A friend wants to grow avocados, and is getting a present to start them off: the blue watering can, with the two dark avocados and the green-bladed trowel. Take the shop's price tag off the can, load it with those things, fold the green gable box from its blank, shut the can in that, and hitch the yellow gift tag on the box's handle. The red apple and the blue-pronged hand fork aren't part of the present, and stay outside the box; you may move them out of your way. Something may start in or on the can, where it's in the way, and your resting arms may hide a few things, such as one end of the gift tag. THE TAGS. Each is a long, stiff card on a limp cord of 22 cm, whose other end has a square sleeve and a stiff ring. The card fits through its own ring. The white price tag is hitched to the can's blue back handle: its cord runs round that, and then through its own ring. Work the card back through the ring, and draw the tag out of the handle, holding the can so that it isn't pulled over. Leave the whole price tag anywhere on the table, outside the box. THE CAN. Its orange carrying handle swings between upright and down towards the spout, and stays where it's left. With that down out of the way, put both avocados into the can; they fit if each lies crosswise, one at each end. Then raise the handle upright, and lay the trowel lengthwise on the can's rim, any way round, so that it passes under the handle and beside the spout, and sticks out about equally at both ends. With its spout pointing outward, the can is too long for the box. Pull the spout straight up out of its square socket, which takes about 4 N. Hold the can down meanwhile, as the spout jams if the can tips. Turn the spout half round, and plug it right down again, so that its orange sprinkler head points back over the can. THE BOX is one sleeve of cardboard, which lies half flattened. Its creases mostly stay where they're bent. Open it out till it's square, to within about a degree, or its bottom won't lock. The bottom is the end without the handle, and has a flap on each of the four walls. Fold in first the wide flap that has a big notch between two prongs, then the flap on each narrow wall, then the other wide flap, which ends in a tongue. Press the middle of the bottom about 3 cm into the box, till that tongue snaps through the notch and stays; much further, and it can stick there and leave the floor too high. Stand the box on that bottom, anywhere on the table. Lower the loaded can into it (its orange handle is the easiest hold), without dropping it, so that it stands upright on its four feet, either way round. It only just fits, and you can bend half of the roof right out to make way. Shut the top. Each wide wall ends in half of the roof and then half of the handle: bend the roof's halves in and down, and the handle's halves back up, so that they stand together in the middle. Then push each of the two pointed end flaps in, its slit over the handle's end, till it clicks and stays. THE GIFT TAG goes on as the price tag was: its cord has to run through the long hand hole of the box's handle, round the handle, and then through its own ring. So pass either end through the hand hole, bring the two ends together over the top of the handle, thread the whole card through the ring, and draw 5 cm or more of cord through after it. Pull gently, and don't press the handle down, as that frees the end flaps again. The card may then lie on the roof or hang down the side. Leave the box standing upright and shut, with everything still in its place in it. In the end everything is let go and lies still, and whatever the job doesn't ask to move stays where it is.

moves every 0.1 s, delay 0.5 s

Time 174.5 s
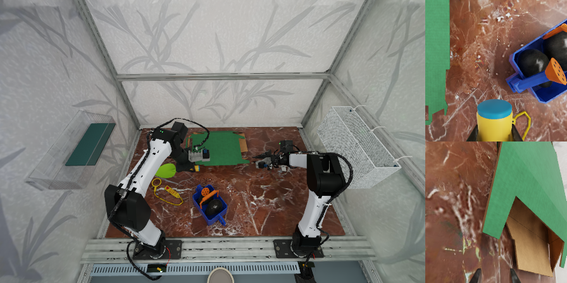C550 R561705391417546533485425565024 L487667353538592506505504400025

L518500472498518501490
L518499470498519501490
L513499476498515500490
L513499471498517500490
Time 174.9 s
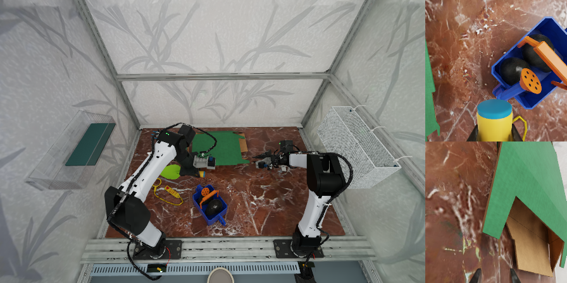C550 R561705391417546533485425565024 L494666344538592498484505401025

L512499468499518500490
L509500474499514500490
L509501468498517500490
L508502466499518500490
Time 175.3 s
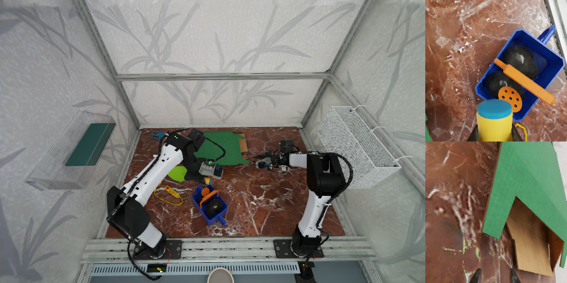C550 R561705391417546533485425565024 L500666337537593491467505406025

L505503472498514500490
L505503466498517500490
L504503464499518500490
L502504470498515500490
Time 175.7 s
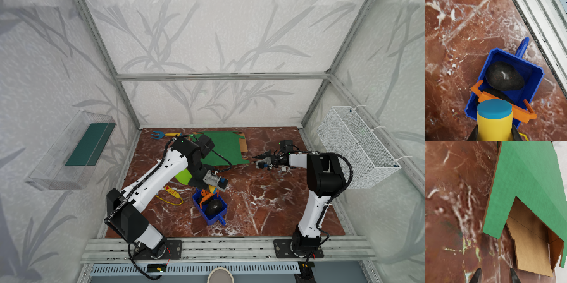C550 R561705391417546533485425565024 L505665327536592486450506414025

L503503466498517500490
L503503464499517500490
L502504469498515501490
L503504465498516501490
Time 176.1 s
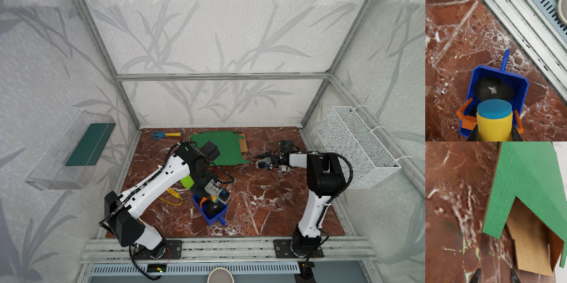C550 R561705391417546533485425565024 L508665317534592481436508424025

L503504465498517501490
L502505471498514502490
L503504467498516501490
L503503465498517502490
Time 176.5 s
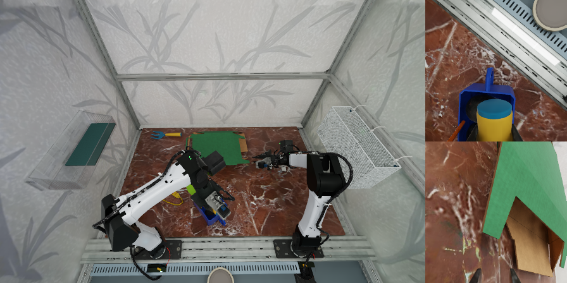C550 R561705391417546533485425565024 L510665303530592474420510441025

L502504470498514502490
L502505467499516503490
L502507466499516504490
L502507471499514505490
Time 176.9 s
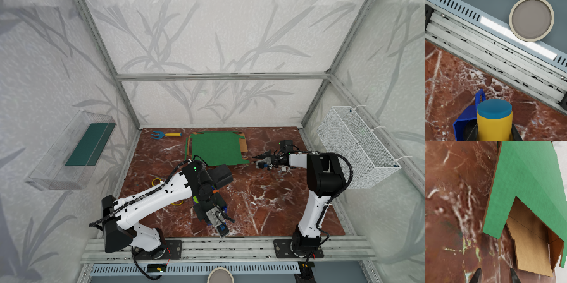C550 R561705391417546533485425565024 L511666294526592470412510454025

L501514471500514502490
L501521471501513499490
L501520479501510499490
L503522486502506495490
